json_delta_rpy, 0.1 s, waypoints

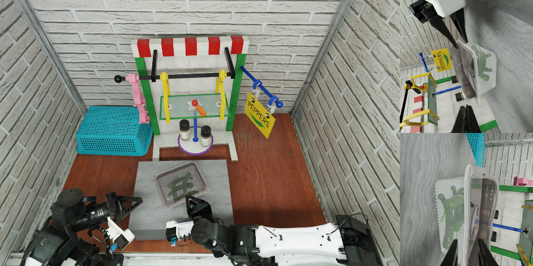R 160 -28 201, 80 49 -33, 29 17 94, 23. L 146 132 233, 44 -86 -27, -1 29 -96, 0. Camera -115 -57 903, 62 0 -78, 0 -100 1

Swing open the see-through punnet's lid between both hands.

{"right": {"position": {"x": -11.4, "y": -6.8, "z": 3.0}, "rotation": {"roll": -0.3, "pitch": -0.3, "yaw": 0.4}, "grip": 0.27}, "left": {"position": {"x": -0.6, "y": -0.3, "z": 0.0}, "rotation": {"roll": -0.3, "pitch": 0.3, "yaw": 0.1}}}
